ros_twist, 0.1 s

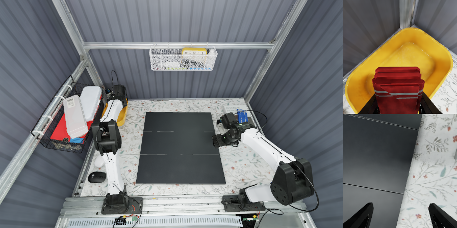R 288 -230 120, 25 4 -97, 17 -98 0, 77. L 563 431 131, 46 50 -73, 71 -70 -3, 51. Camera -113 67 887, 63 -2 -78, -2 -100 1

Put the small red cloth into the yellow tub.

right_twist: {linear: {x: 0.000, y: 0.000, z: 0.000}, angular: {x: 0.00, y: 0.00, z: 0.00}}
right_gripper: {position: 0.078}
left_twist: {linear: {x: 0.023, y: 0.023, z: 0.001}, angular: {x: 0.04, y: -0.06, z: 0.05}}
left_gripper: {position: 0.045}
